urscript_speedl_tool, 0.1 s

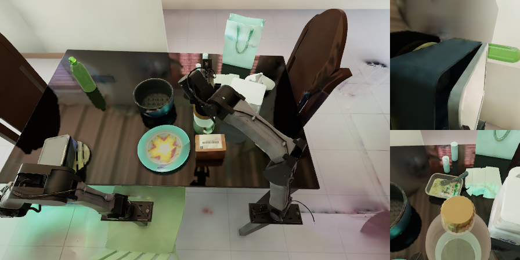R 33 569 532, 5 50 86, 100 0 -6, 54. L -643 817 303, -16 42 90, -14 -91 40, 10. Camera 923, -1 85 52, 100 1 0

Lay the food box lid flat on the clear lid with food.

speedl(in_tool([0.000, 0.000, 0.000, 0.00, 0.00, 0.00]), a=5) # right
rq_move(107) # right
speedl(in_tool([0.006, 0.007, -0.002, -0.02, 0.02, 0.03]), a=5) # left
rq_move(255) # left
